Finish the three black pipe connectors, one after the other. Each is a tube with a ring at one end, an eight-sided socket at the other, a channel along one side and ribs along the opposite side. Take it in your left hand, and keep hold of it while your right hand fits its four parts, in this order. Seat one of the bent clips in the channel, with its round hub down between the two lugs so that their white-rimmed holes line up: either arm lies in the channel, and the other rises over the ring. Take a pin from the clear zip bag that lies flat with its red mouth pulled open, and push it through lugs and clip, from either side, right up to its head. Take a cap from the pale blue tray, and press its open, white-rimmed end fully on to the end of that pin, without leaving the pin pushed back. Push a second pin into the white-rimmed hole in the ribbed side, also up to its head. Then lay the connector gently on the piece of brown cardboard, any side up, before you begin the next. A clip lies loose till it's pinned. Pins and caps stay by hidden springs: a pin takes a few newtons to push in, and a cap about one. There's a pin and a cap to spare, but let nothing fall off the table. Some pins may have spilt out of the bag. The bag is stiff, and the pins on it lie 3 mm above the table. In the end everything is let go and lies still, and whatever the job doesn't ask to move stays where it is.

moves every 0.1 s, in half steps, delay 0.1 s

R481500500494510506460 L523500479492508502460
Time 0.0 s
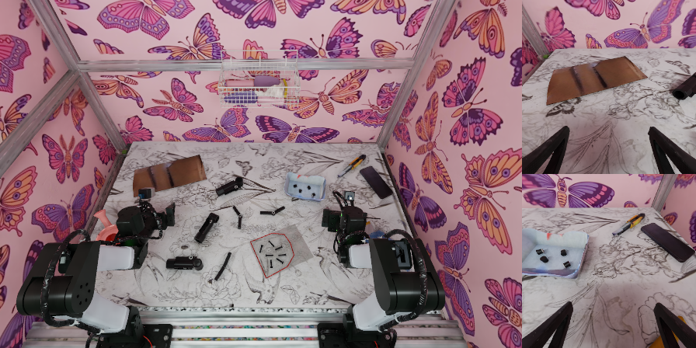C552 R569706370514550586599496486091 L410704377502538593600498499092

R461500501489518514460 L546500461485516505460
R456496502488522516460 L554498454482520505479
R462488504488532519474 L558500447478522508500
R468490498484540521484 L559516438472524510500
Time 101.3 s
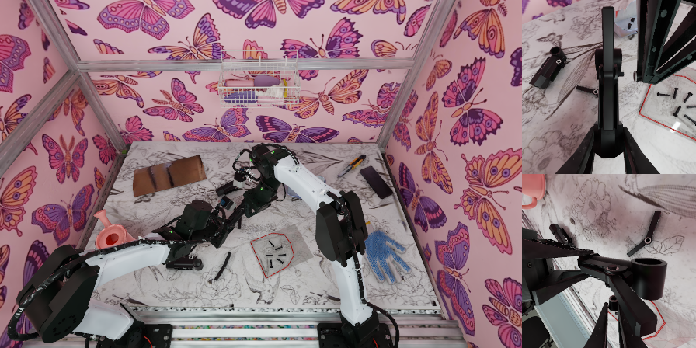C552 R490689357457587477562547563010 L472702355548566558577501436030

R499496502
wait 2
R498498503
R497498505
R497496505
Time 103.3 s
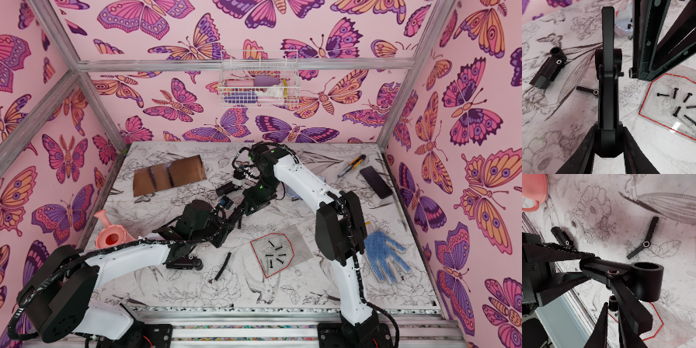C552 R489688358456587478562547563010 L472702355548566558577501436030

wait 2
L504500498
L506500494
L509500494500502500490
L509500494500502500490
L504500498
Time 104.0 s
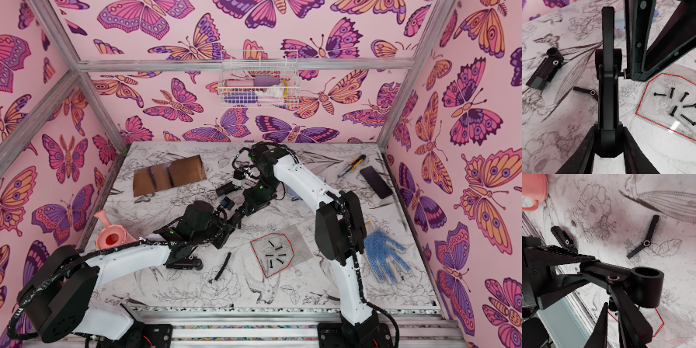C552 R489688358456587478562547563010 L473702354549566558576500435030

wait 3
R497500505503500502491 L506500494498504499490
R493498507507500504491 L512502489498508499490
R491496511507500504491 L514502485498510499490
R492498509507500504491 L514502485498508499490
R492498509507500504491 L517502485498510499490
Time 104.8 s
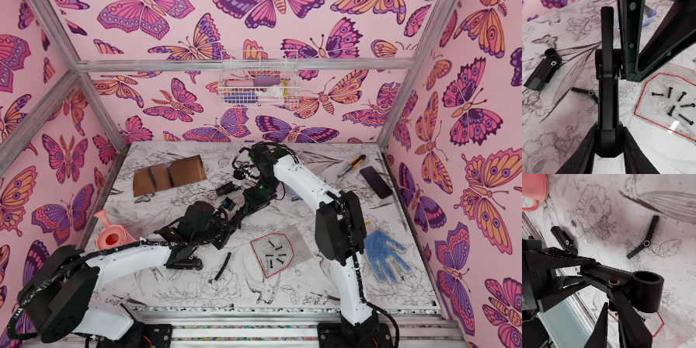C552 R489688358456587478562547563010 L474702353549566557576500434030

R493498507507500504491 L514502485498508499490
R493498507507500504491 L514502485498508499490
R495498504505500503491 L509502489498506499490
R499500502503500502491 L505502496498504499490
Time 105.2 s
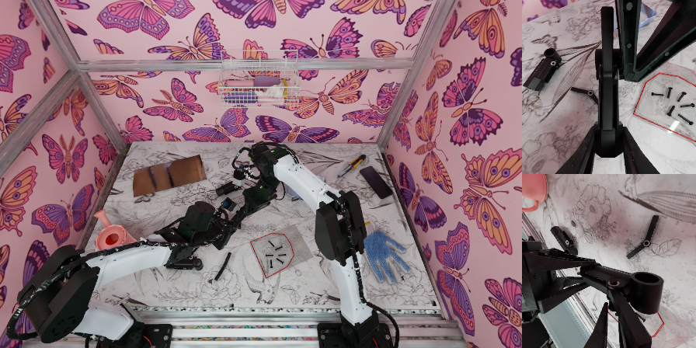C552 R489688358456587478562547563010 L474702353549566557576501435030

R501500498500500500491 L501502498500502500490
R502502497 L500502500
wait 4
R501500498502500501515
R501500498502500501515
R500496500502500501513
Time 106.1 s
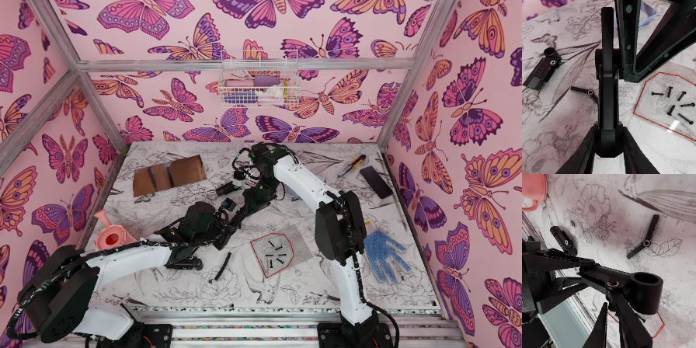C552 R489689358456587478562547563017 L474702353549566557576501435030

R502494501
R502492504
R502492504
R502492504
R502492504
R525494483504500500500 L486500510494492498490
R545496463504498500500 L472498522491484496490
R565494447506496502500 L457496534486478496490
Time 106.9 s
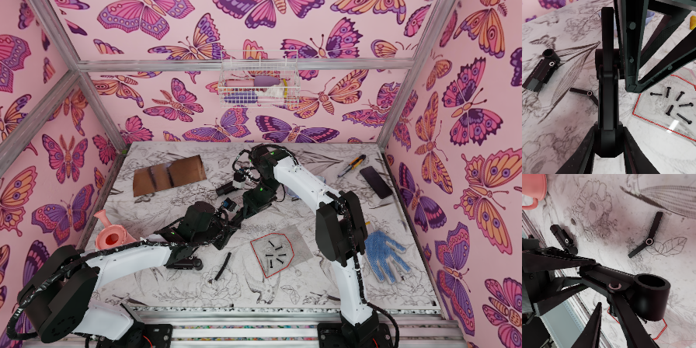C552 R490690355456587477562548562024 L474702353550565557575500434030

R548486466509496504500 L462498530488478497490
R545492479522486510500 L472498518474478493490
R543508478531474511500 L481496511464478489490
R548520474537464512500 L480498509453476484490
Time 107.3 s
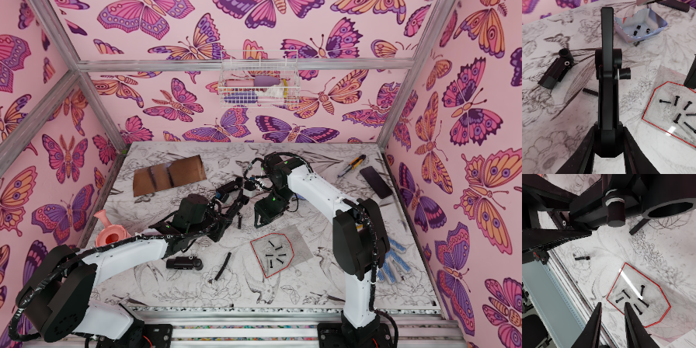C552 R499690347456587478560547565024 L470699358548565558580494441030

R542516482544460516500 L479506503446474484490
R538512493549458520500 L478518493439474484490
R535514494549456520500 L479520489436474485490
R534514491550456518500 L478518486436474485490
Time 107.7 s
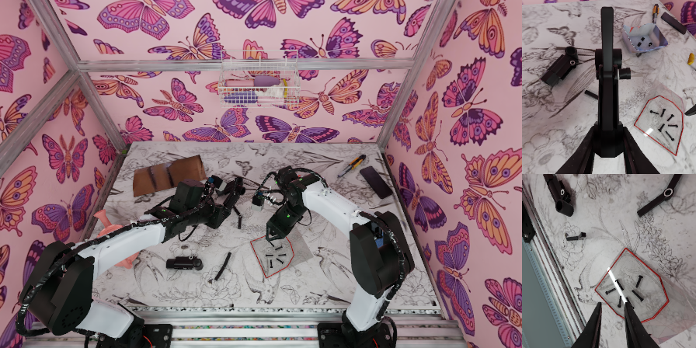C552 R507695341454587483545539581024 L470694362550569552584475452030

R533514490549456520500 L478518486436474485490
R532514487547454519500 L479516484435474482490
R531514489546454520500 L479516484435474482490
R529514485546454520500 L479514484434474484490
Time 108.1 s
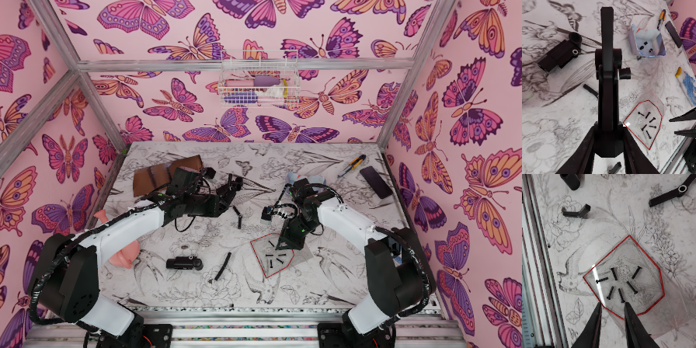C552 R514699337452587490529526592024 L469691364552574542585459467030

R528514482545454522500 L482510484434476484490
R520516487544456521500 L485510483435476482490
R512516496539460520500 L484512480439478484490
R503512502531466518500 L486516474445482489490
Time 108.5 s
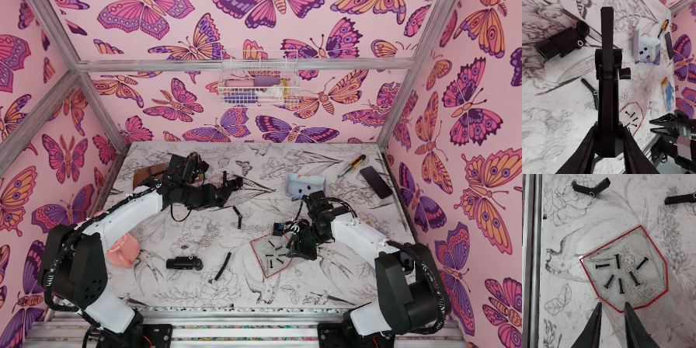C552 R521705334447584497507508599024 L468687366558576530581443490030

R492508509522476514500 L488518474455486492490
R487506513515484510500 L490518472460490496490
R485510512509490508500 L490518475466490497490
R487516509503494507500 L490518479468490498490
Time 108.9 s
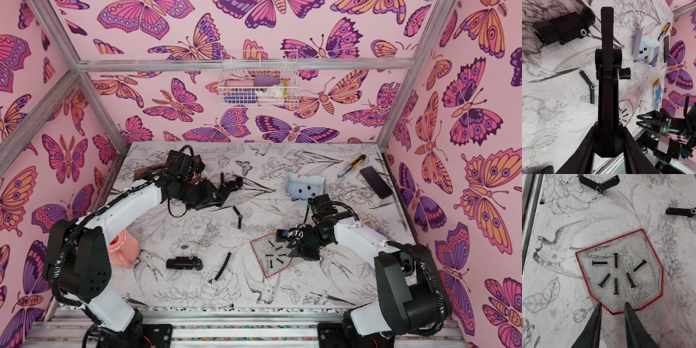C552 R521707336443582502497496600024 L467686365561576523578437502030

R487516506500494507500 L489518481469492499490
R488514504498496506500 L490516482471492500490
R487508501498496506500 L489516484471492500490
R489504498498496506500 L490516482469490499490
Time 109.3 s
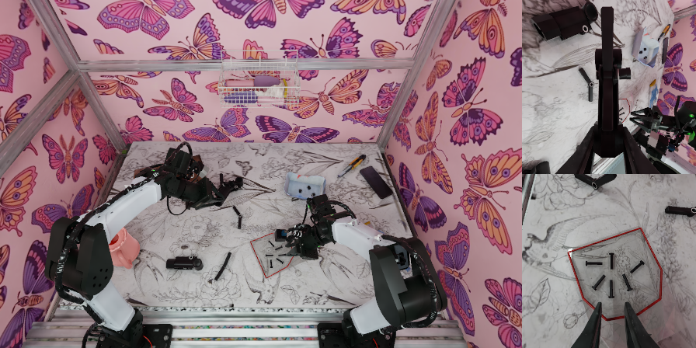C552 R521709338443582502496495600024 L467685365562576520576436508030

R492502495497496505500 L490518482472492499490
R493502493497496505500 L489518481474492500490
R491502492497496505500 L490520479477494502490
R491502492497496505500 L491520480479496503490
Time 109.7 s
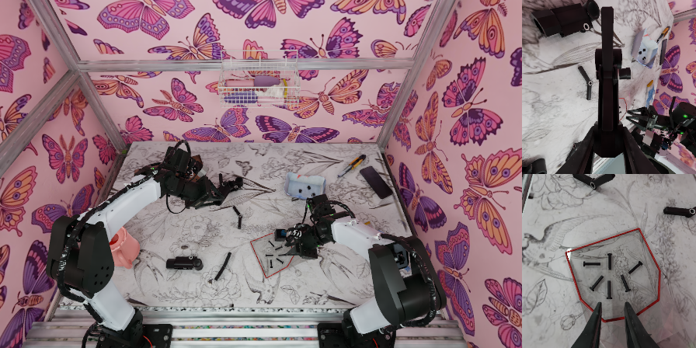C552 R521709338443582503496494600024 L467685366563575518574434512030

R491502492497496505500 L491520480479496503490
R494502491495496504500 L490520482481496504490
R494502491495496504500 L490520482481496504490
R494502491495496504500 L490520482481496504490
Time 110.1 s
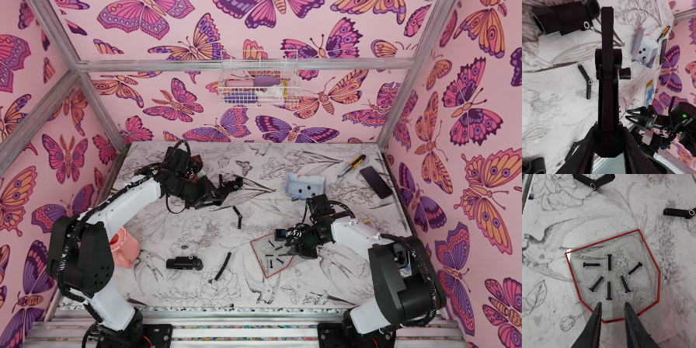C552 R520709338442582502496494600024 L467685365564575518574434512030

R494500494 L490520482481496504490
R494500494 L490520482481496504490
R496500495 L490520482481496504490
R496500495 L489520484481496504490
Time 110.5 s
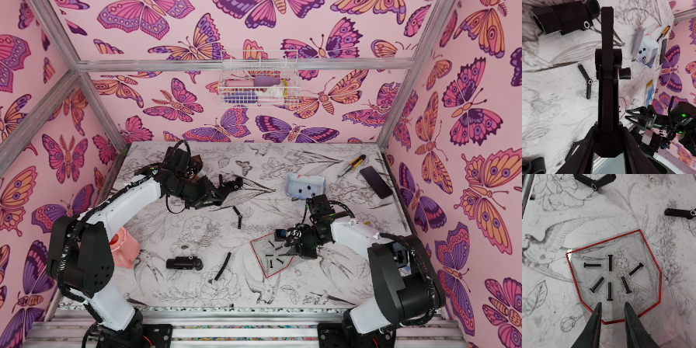C552 R520709338442581502496495600024 L467685365564575517574434513030

R496500495 L491518485483496504490
R496500495 L494512487488498504490
R496500495 L496508488491498503490
R496500495 L498506489492498502490
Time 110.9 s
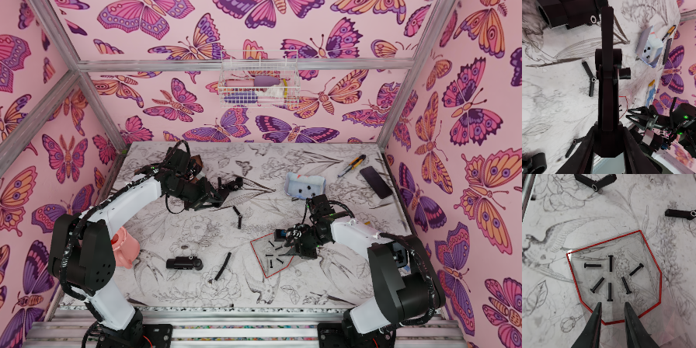C552 R520709338441581501495495600024 L466686364563576515575436517030

L498508489492498502490
L498508489492498502490
L498508489493500503490
L498508489493500503490
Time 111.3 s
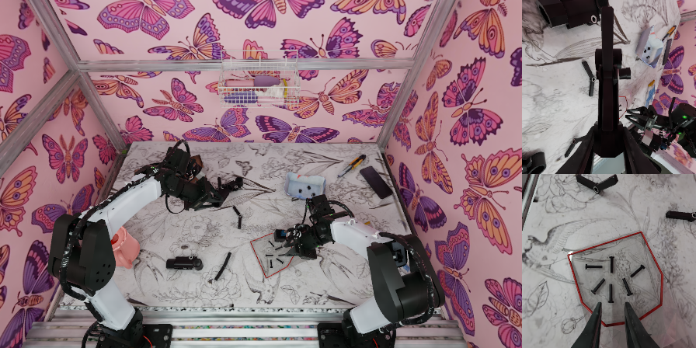C552 R519709338441581501495495600024 L466686364563576515574436517030

L498508489493500503490
L498508489493500503490
L498508489493500503490
L498508489493500503490
L497506491493500503490
L497506493
L499504497
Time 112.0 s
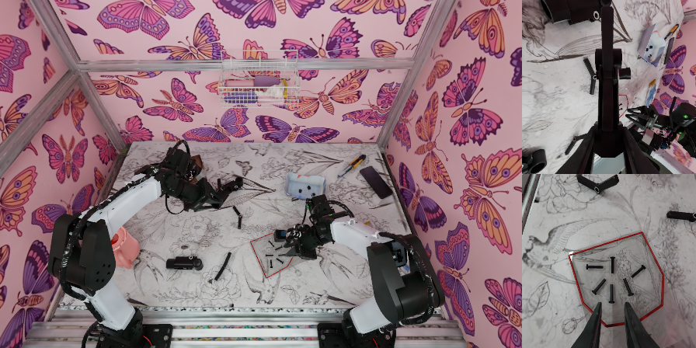C552 R519709337441581500494496600024 L466686363562577513575436519030

hold
hold
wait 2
R499510502498500499500
R498518503496500495500
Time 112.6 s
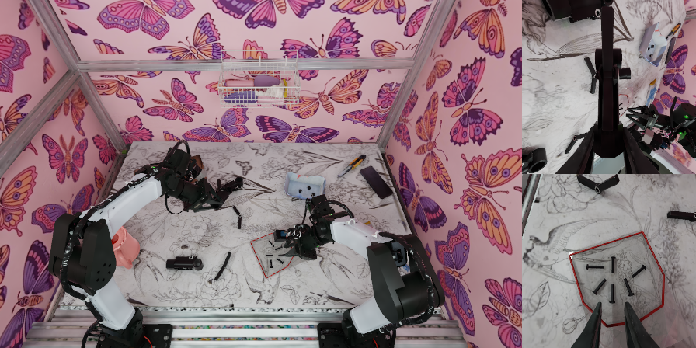C552 R519710337441581500494496600024 L466687363562577512575437519030

R498524503494500494500
R497520508496502495500
R501516513499502494500
R501514517502504494500
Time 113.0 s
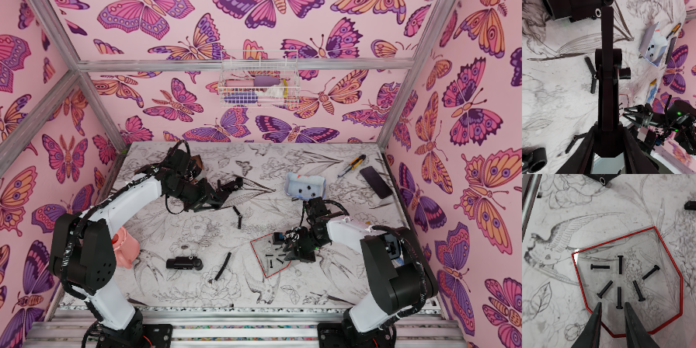C552 R519714335442581494493502600024 L466687363562578512575437519030

R501514517502504494500
R503512518503504495500
R504508519504504493500
R505504518504504493500
